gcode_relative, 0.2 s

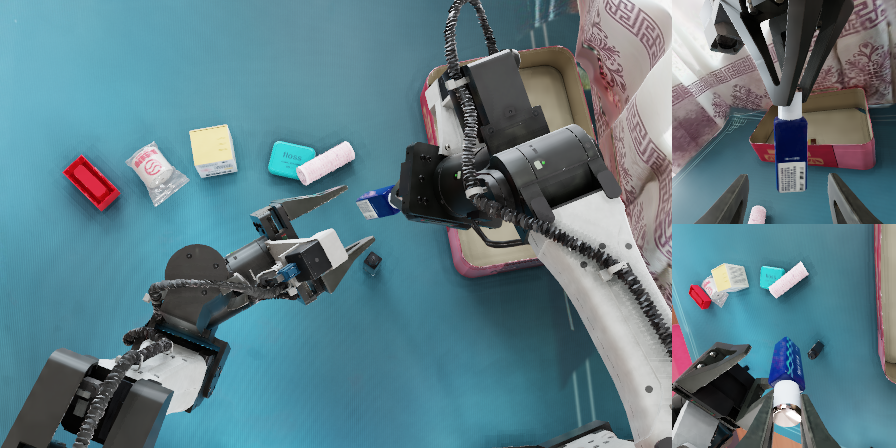R 286 -66 199, 15 45 -88, -9 -88 -46, 19. L 278 -8 153, 46 -88 -7, -84 -41 -35, 57. Camera 60 19 1058, 23 -1 -97, -6 -100 0

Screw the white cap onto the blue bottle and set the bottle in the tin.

T1 G91 G1 X-0.1 Y-0.4 Z-0.2 A0.0 B0.0 C0.0 S5.6
T2 G91 G1 X0.6 Y-0.1 Z-0.4 A0.0 B0.0 C0.0 S57.0
